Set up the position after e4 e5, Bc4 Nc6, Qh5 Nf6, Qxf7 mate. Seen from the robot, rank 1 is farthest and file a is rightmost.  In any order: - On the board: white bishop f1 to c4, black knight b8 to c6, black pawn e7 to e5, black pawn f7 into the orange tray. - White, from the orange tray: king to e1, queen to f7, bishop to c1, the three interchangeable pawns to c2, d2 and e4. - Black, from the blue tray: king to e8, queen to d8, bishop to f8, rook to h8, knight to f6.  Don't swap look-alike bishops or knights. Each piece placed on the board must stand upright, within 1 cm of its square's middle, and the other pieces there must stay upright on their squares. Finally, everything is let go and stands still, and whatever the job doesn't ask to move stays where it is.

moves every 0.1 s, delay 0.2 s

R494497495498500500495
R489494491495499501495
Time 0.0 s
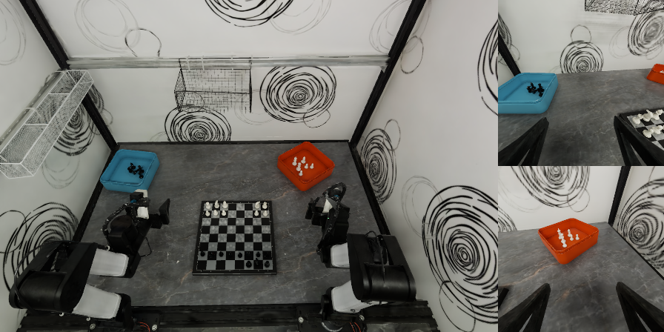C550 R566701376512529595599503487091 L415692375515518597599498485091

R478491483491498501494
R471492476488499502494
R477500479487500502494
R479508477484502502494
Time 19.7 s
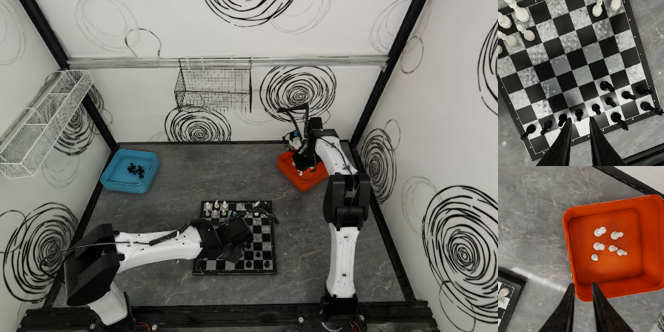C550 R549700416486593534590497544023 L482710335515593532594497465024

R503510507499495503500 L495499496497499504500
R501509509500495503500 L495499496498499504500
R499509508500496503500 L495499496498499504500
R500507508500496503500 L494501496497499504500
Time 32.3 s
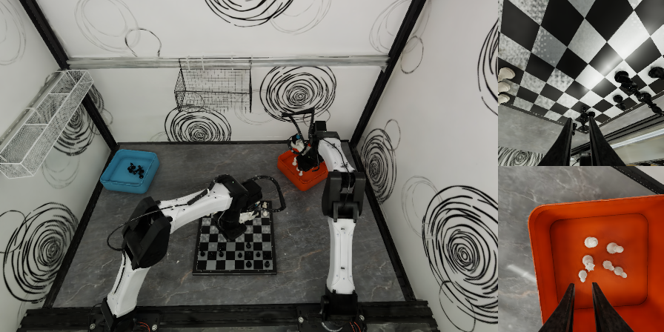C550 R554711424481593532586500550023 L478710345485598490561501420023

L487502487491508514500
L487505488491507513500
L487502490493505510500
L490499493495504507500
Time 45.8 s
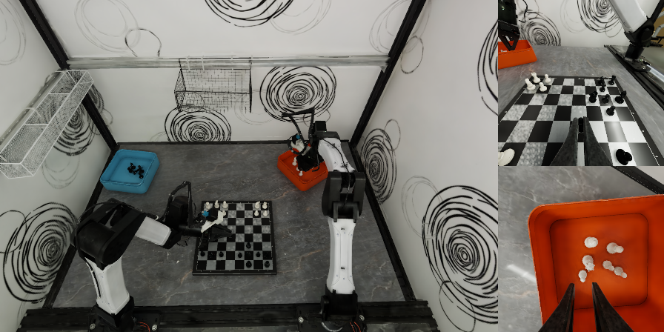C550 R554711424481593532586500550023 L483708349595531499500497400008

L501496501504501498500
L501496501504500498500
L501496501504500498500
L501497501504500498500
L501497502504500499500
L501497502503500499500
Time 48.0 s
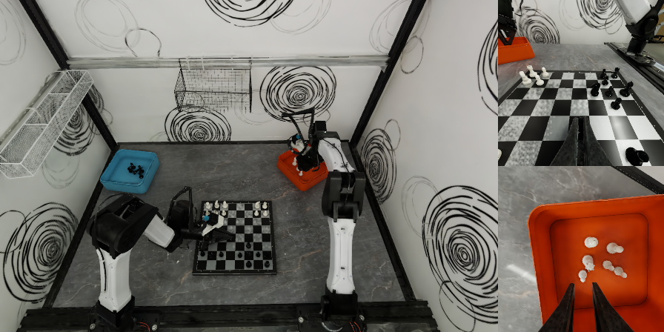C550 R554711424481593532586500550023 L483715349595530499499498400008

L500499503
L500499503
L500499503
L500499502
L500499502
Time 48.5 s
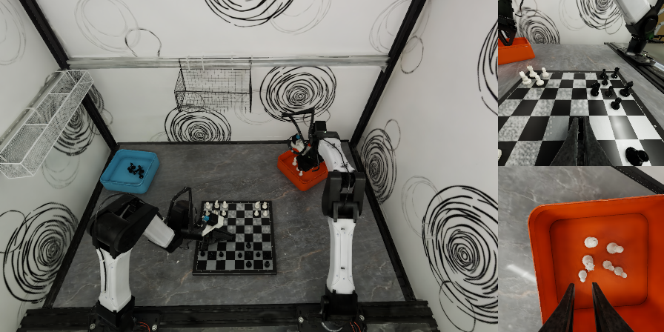C550 R554711424481593532586500550023 L483715349596529499499498400008

L500499502
L500499502
L500499502
L500499502
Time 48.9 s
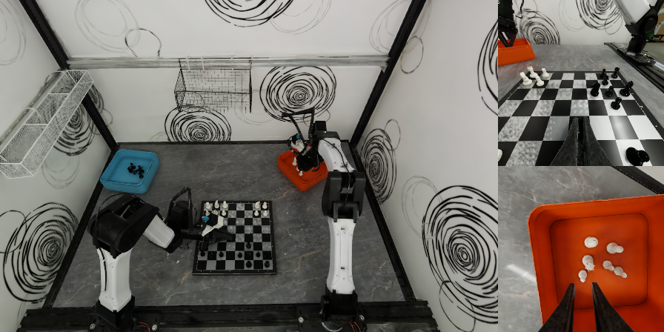C550 R554711424481593532586500550023 L483714349596529499499499400008

L500499502
L500499502
L500500502
hold
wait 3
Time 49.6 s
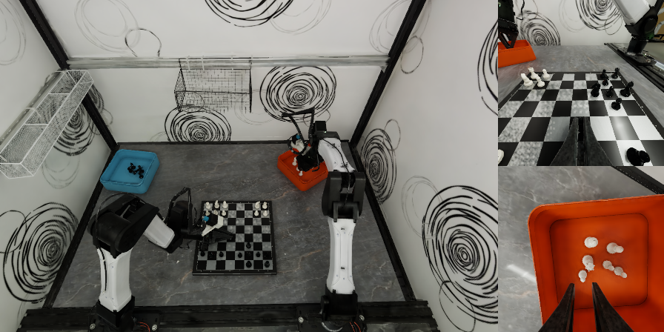C550 R554711424481593532586500550023 L483714349596529499499500400008

L500500501500500501516
L500500501500500501516
L500500501500500501510
hold
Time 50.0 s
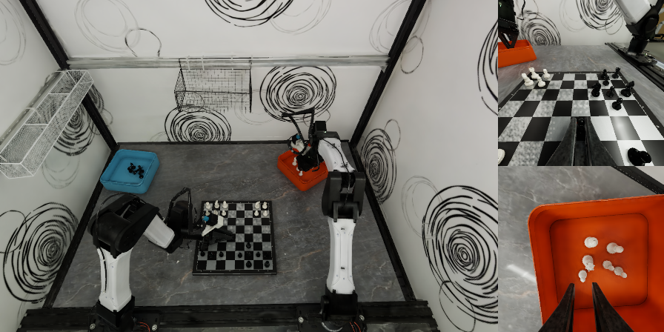C550 R554711424481593532586500550023 L483714349596529500500501400018

hold
hold
L500492500
L500484500
L500473501
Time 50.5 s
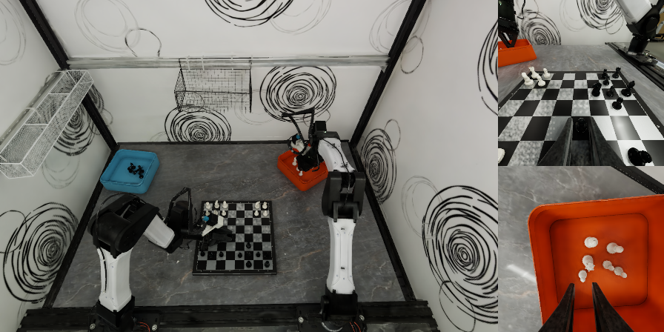C550 R554711424481593532586500550023 L483715349596529500500500400023

L501463502
L500459506502500503500
L499459510501499508500
L498467517500497515500
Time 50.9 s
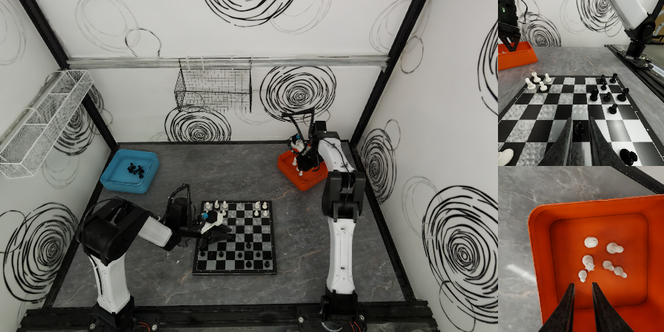C550 R554711424481593532586500550023 L483708349595530500500499400023

L495479519498496521500
L492494518495496526500
L489504515494496529500
L487506513494496530500
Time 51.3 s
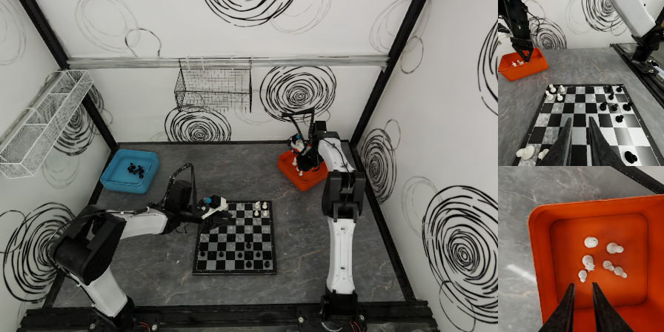C550 R554711424481593532586500550023 L483696357592540504503504400023

L487507512494496530500
L487511513493496530500
L488515511492496530500
L487516510492496530500
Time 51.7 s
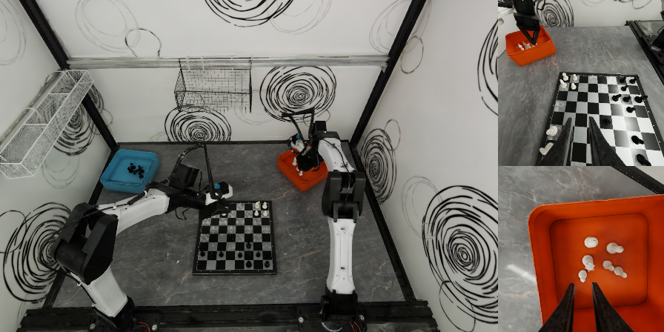C550 R554711424481593532586500550023 L481694366578562509508504400023

L487513510493496530500
L487512512493496530500
L486512512493497530500
L485515511493497529500
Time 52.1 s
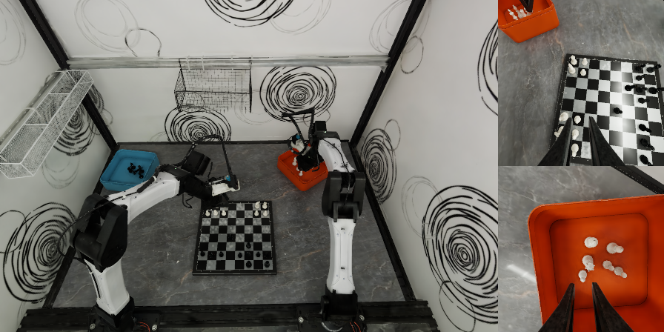C550 R554711424481593532586500550023 L479697373558581509512502401023

L484516508492497528500
L485513501493497522500
L487512498494498519500
L488510496495498516500
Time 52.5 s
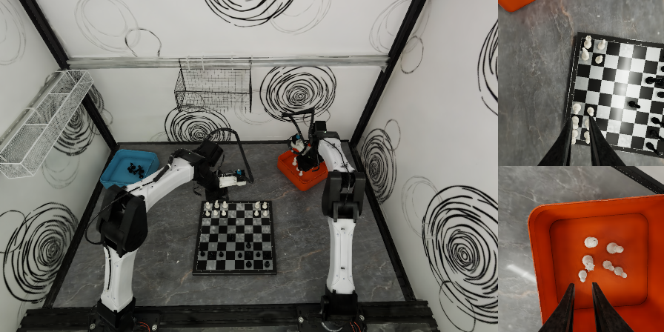C550 R554711424481593532586500550023 L477701380537593507515502401023

L492508499496498513500
L494507498496499511500
L495507496496499508500
L496507496496499507500
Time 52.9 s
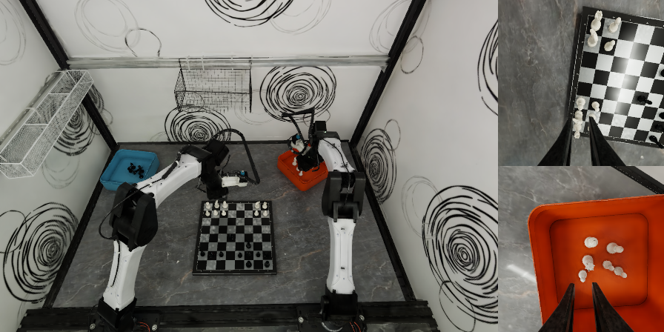C550 R554711424481593532586500550023 L474704382524597505516502401023

L497508495497499506500
L499508497497499505500
L499505496497499504500
L500502495498499503500
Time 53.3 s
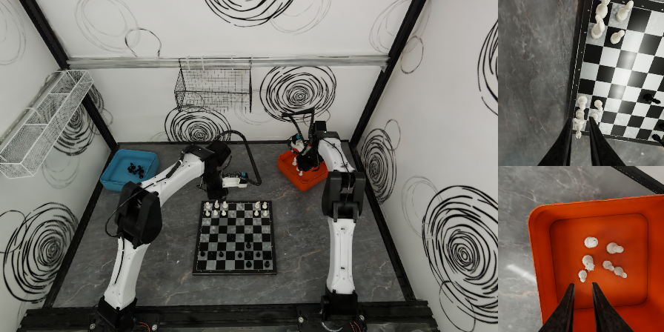C550 R554711424481593532586500550023 L473706383518598504517501401023

L500500495498500502500
L501499495
L501499494
L501499494
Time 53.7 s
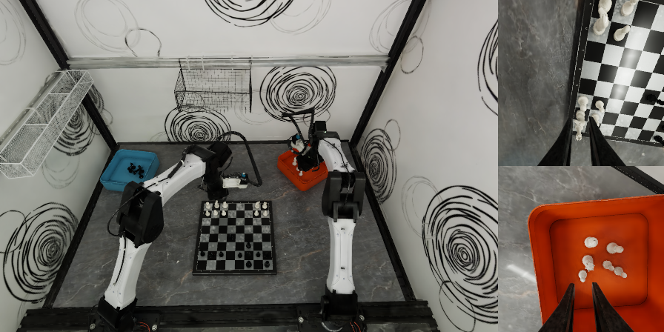C550 R554711424481593532586500550023 L472708383517599503517500401023

L501499494
L501499494
L501499494
L501499495
L500499497
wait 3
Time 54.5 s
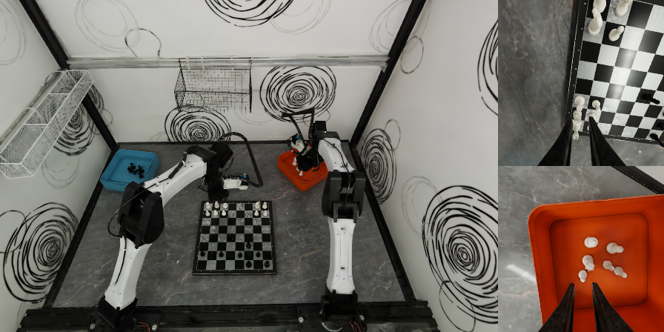C550 R554711424481593532586500550023 L473707381516599502517499401023

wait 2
L501503502
L503506503
L504509503
L504511504
L504510503
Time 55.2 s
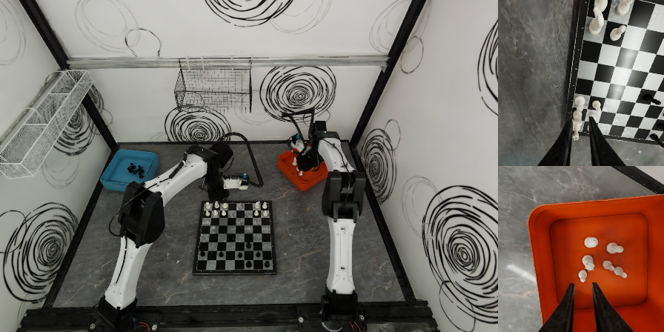C550 R554711424481593532586500550023 L473708381515599502517499401023

L504509504
L504509504
L503511503
L502514501
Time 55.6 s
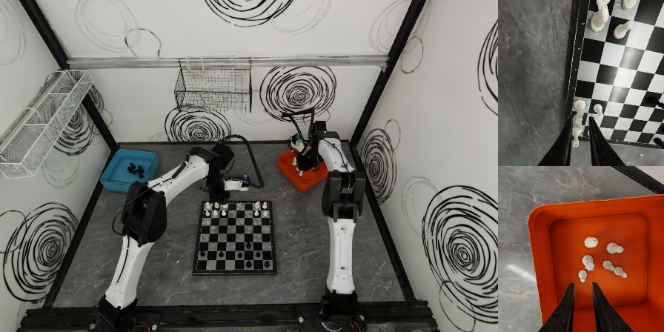C550 R554711424481593532586500550023 L473711382515599501517498402023

L501514499
L501512499
L501509499
L501508499
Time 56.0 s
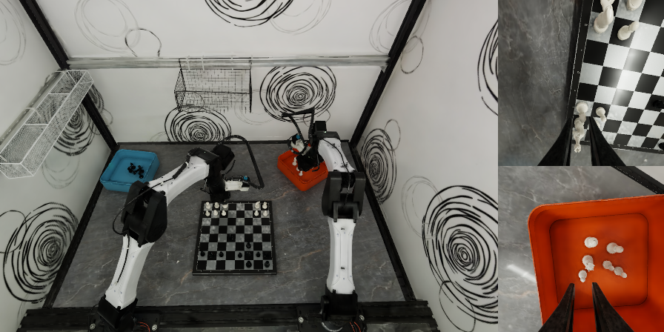C550 R554711424481593532586500550023 L474712383516599502517499402023

L501508498
L500507498
L500506498
L500504499
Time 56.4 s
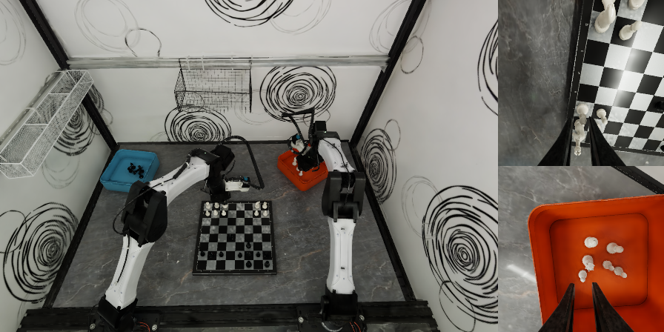C550 R554711424481593532586500550023 L474713383516599502517499401023

L500504499
L500504499
L500504499
L500504499
L500504499
L500504499
L500503499
hold
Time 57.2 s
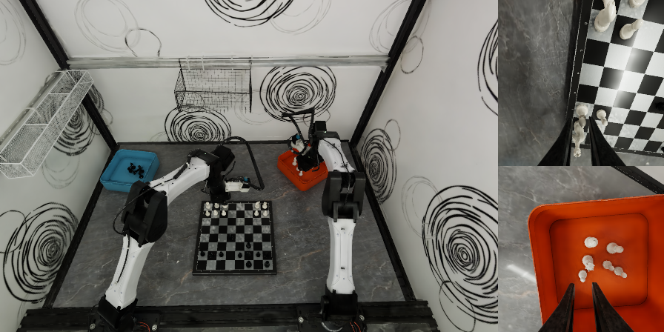C550 R554711424481593532586500550023 L474714382516599502517499401023

hold
hold
L500501499500500500495
L500501499500500500495
L500500500500500500494
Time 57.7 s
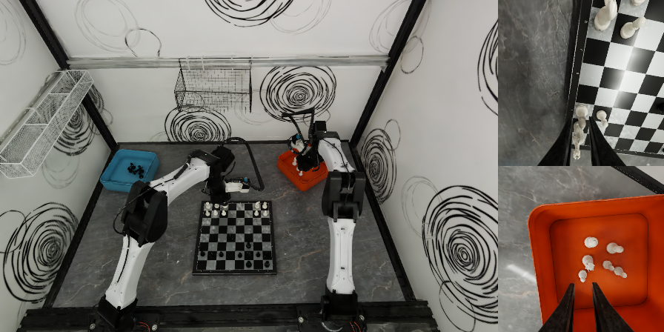C550 R554711424481593532586500550023 L474714382516599502517499401022

L501499500500500500494
L501498501500500500494
L501498501500500500495
L500498501500499500495
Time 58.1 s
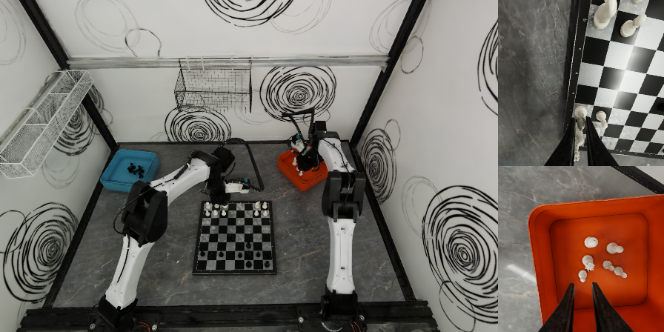C550 R554711424481593532586500550023 L474715382515599502517499401014

L500497501500499500495
L500497501500500500495
L500497501500500500495
L500497501500500500507
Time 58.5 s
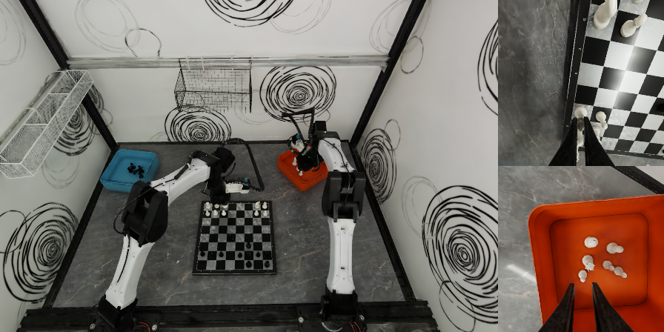C550 R554711424481593532586500550023 L474715382515599501517499402010

L500490501
L500483501
L501473500
L501466499501499500500
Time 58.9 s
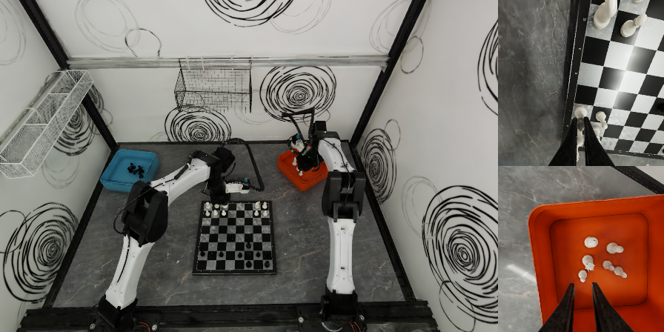C550 R554711424481593532586500550023 L474714382515599501517499402010

L506464490500493500500
L511463481499487500500
L518464473499481500500
L523459471501477499500
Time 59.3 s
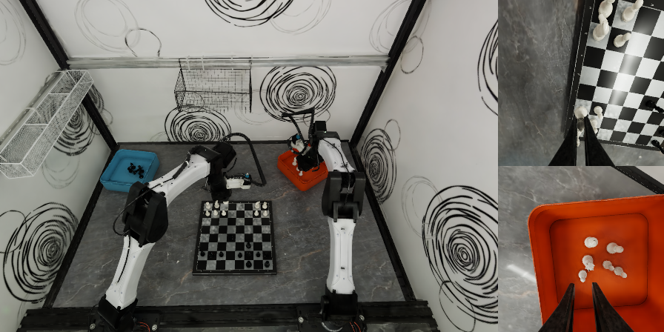C550 R554711424481593532586500550023 L475709382515599502520499402010

L524459472503474498500
L522464473503471497500
L519474473502470498500
L519482474502469498500
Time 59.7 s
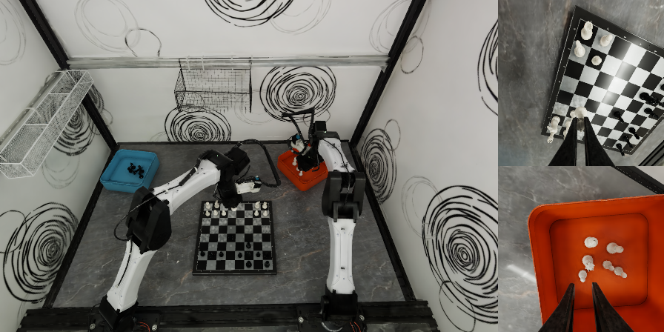C550 R554711424481593532586500550023 L484704372513599503538498407010

L521487477503470498500
L520488481504472497500
L515484489505477496500
L510487495505481495500
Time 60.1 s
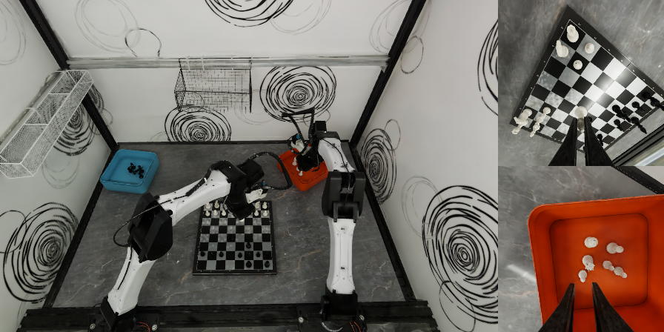C550 R554711424481593532586500550023 L491705361509600504560498420010

L506489499505485495500
L505490501505488496500
L505489502505491496500
L506485503505494496500
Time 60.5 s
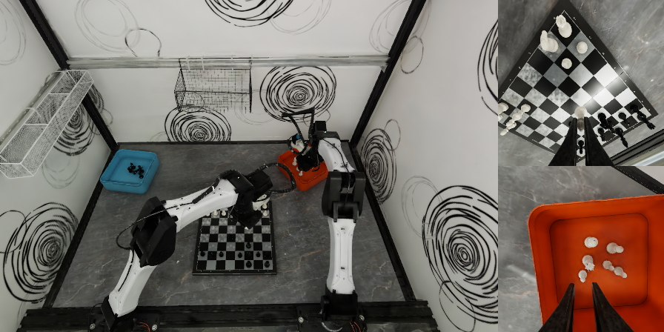C550 R554711424481593532586500550023 L495708357507600505572498431010

L504488502505496496500
L502490503504498496500
L500492504504498497500
L501490505504499497500
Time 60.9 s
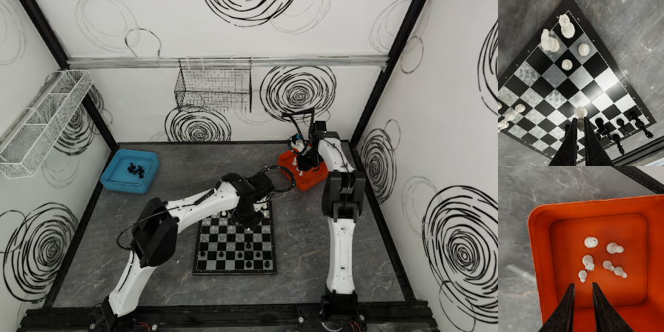C550 R554711424481593532586500550023 L496710356508599507576499435010

L502487506505499496500
L501486505504499497500
L501485504504499497500
L501483504504499497500
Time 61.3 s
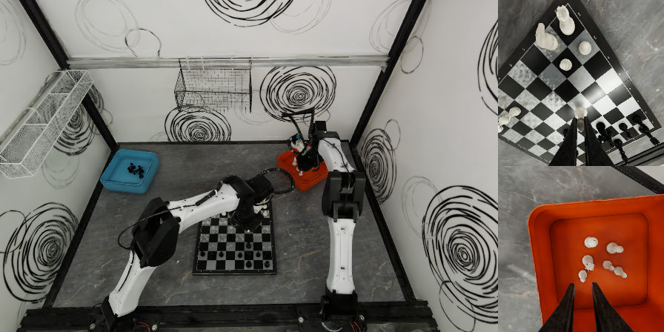C550 R554711424481593532586500550023 L496712356508599507576499435010

L501483504504499497500
L500483504504500497500
L500483504504500497500
L500483504504500497500
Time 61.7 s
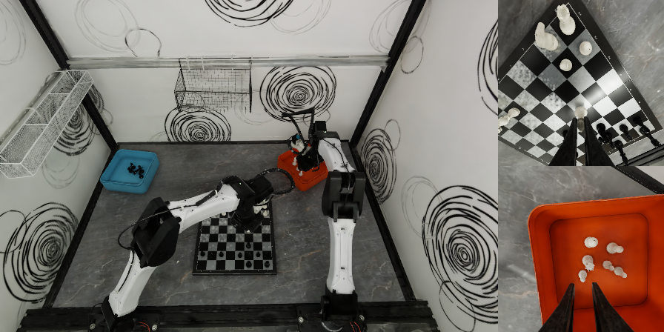C550 R554711424481593532586500550023 L496713357508599508576499436010

L501482504504500497500
L501481504504500497500
L500481504504500497500
L500482504504500497500
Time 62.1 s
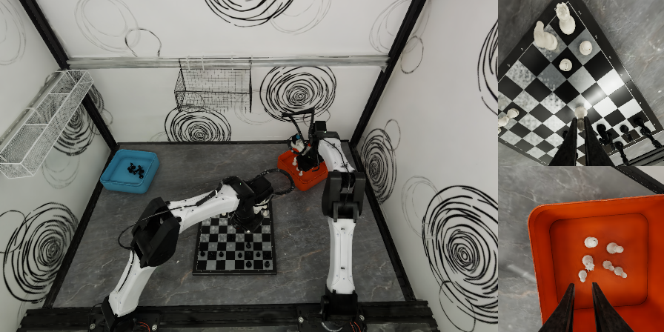C550 R554711424481593532586500550023 L496713357508599508576499436010

L500481504504500497500
L500481504504500497500
L500481504504500497500
L500481504504500497500
L500481504504500497500
L500481504504500497500
L500481504503500497500
L500482503503500497500
L500486502502500498500
L500491502
L500493502
